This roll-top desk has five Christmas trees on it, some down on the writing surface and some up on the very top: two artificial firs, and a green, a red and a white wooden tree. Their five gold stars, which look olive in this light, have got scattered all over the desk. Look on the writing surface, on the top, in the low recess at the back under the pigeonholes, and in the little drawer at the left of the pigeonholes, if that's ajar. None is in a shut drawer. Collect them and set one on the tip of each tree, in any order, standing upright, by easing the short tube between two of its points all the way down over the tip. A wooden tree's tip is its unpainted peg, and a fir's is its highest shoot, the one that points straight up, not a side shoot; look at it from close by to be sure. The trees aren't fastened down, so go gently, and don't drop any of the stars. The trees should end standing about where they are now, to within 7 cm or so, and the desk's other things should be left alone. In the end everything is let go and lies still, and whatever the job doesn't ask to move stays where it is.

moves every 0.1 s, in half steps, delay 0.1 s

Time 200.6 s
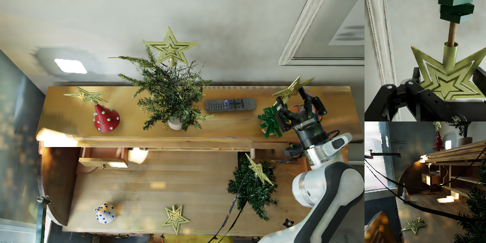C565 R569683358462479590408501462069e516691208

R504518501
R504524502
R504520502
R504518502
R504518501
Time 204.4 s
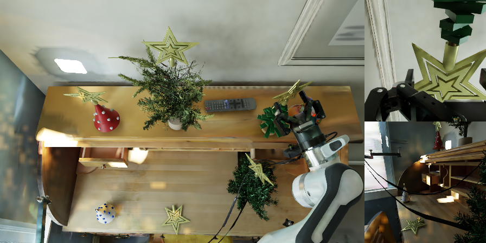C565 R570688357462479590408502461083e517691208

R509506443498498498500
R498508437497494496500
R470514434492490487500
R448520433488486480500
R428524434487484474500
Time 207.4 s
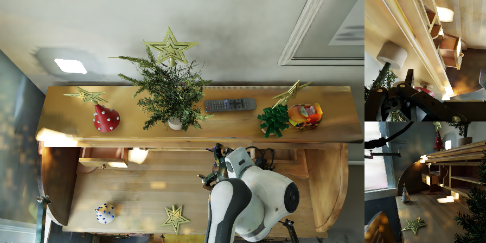C565 R502729315446571545469533411083e496680173

R457562470494482481500
R452572468495480479500
R459556475496484483500
R459560473498482484500
R461566471496480483500
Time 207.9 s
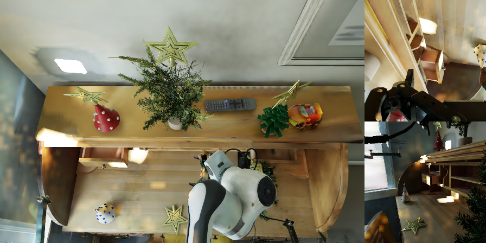C565 R494739311451579536482531407083e494680172

R458576466496476481500
R467560474498482486500
R467564474498480486500
R467568472498478484500
R464580467498474482500
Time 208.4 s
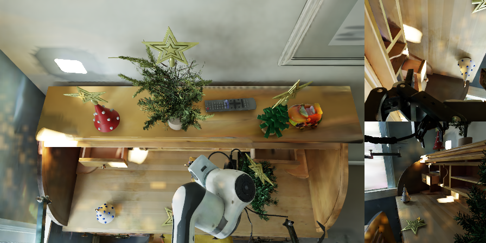C565 R488751306456586527496529404083e493680172

R471560476500480488500
R473566474500480488500
R477572473498476486500
R474584470498472484500
R479566477499478490500
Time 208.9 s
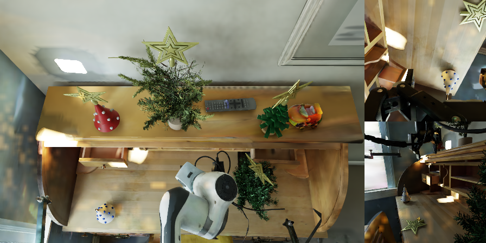C565 R483764302463591520512526404083e492680172

R479572479499478490500
R483578478499474490500
R481590475498470486500
R482572482497476490500
R484576482499476490500
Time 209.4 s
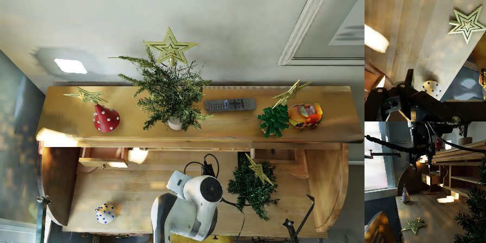C565 R479777297469594514528523407083e492680174

R486580480499474492500
R487594476499470490500
R489578478499476492500
R489580478499474492500
R489584478499472490500
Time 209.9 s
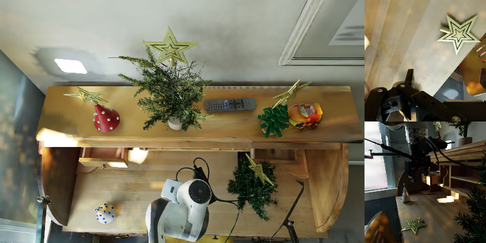C565 R477790293475596509543520412083e492680178

R487592474499468490500
R489576478499474492500
R489580478497474492500
R489584476497472490500
R489594474497470490500
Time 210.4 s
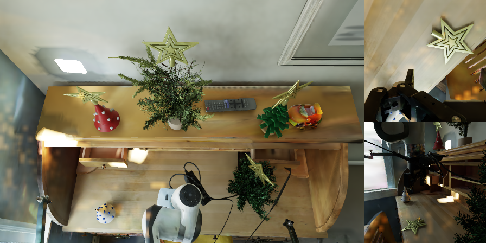C565 R476804290482598505558515420083e492680183

R489578478499476492500
R489582476497476492500
R489586476497472492500
R489596472497470490500
R491578477497476494500
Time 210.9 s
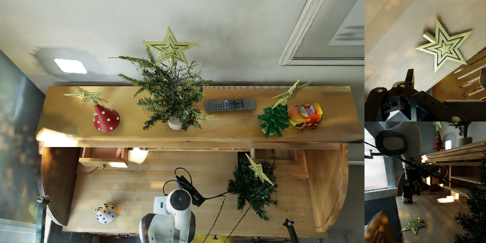C565 R474818286489599503571510431083e492682191

R489582476497476492500
R491580477497474492500
R491580477497474492500
R491576477497480492500
R492560481497486496500
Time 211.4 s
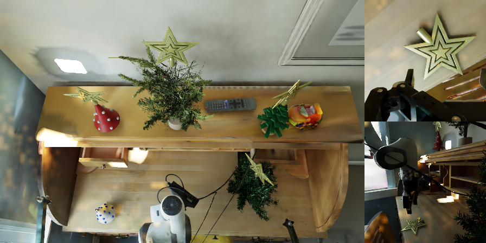C565 R472831282495600501582504444083e492684200

R494550485497490496500
R496542487497492496500
R498538488499494496500
R500534488
R502532488498498498500
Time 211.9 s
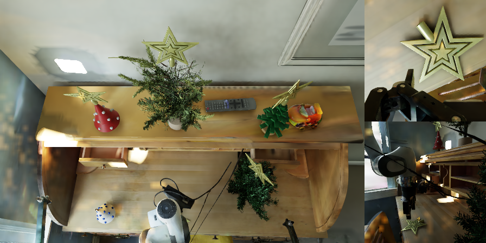C565 R471838280498600501587502450083e492686205

R504530488496498498500
R504530488497496496500
R504530488
R503524490
R503518492
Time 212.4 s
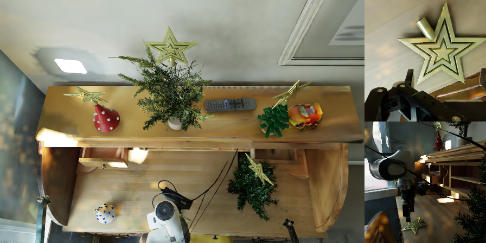C565 R470841279500600501588500453083e492687208

R505514495
R504510497
R506510497
R504510497
R502508498
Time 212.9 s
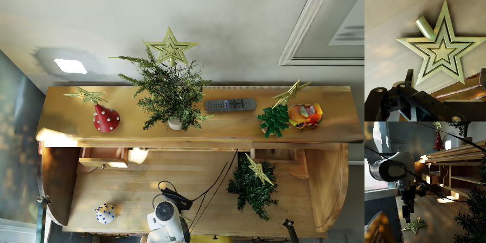C565 R471842279500600500588500453083e492688209

R500504500
hold
hold
hold
hold
hold
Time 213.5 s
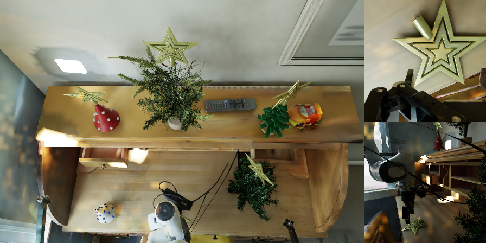C565 R471843278500600500588500452083e492688210

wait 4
R500518498
R500534498
R500536500
R500542502
R499540504
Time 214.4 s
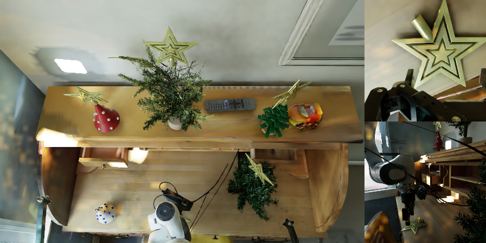C565 R471847278500600499588499452083e492690213

R499538504
R499532504
R499528504
R499524506
R499518506
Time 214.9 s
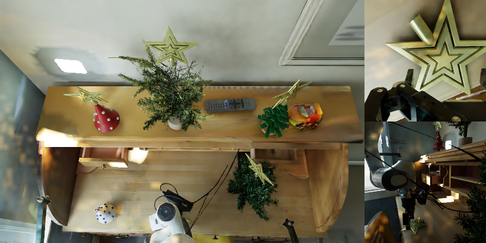C565 R471852278500600499588499452083e491693218

R498516504
R498516504
R498514502
R500514502
R500510502
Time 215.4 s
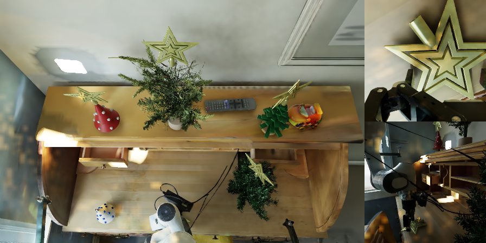C565 R471855278500600499588499452083e491694220

R499508504
R499504504
R500504502
R500504502
R500504502
R500504502
R500504500
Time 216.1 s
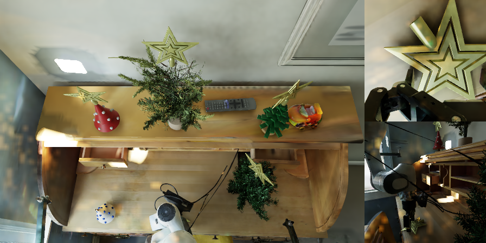C565 R471855279500600500588499452083e491695221

hold
R500504500
R500504498
R500504498
R500504498
R500494500
R500484502
R500486502
R500486500
R500488498
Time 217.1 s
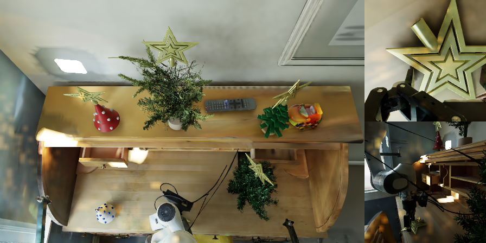C565 R471855279500600500588500452083e491695221

R500490498
R500490498498502500460
R500490498498502500460
R501476496498502500460
R503464490496502501460
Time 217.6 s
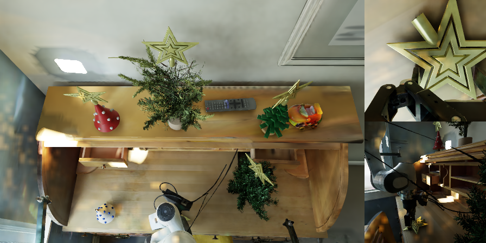C565 R471854280500600501588500452070e491694219

R493438491492508503460
R483414494489510507460
R466392498482514512490
R452382496476518515490
R438380494471522518490
